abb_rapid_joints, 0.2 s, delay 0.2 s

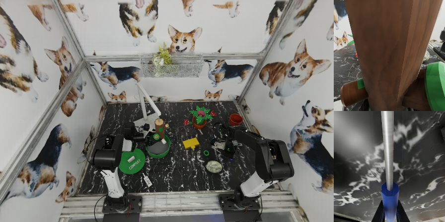R joints 4 94 55 -58 9 -45, 236 -312 35, -12 -16 -98, 78 -63 1, 15. L joints -5 108 41 44 78 21, 340 113 131, 12 -99 -7, -99 -12 2, 51. Camera -129 70 893, 66 -1 -75, -2 -100 -1
T_ROB_R: MoveAbsJ [3.8,94.2,54.7,-58.1,9.1,-45.2], vmax, fine, tool0;
T_ROB_R: g_MoveTo 15.2;
T_ROB_L: MoveAbsJ [-4.5,107.8,40.9,43.7,77.9,21.3], vmax, fine, tool0;
T_ROB_L: g_MoveTo 50.8;

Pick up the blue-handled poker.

T_ROB_R: MoveAbsJ [10.0,100.6,62.6,-59.5,7.5,-36.3], vmax, fine, tool0;
T_ROB_R: g_MoveTo 9.0;
T_ROB_L: g_MoveTo 41.6;
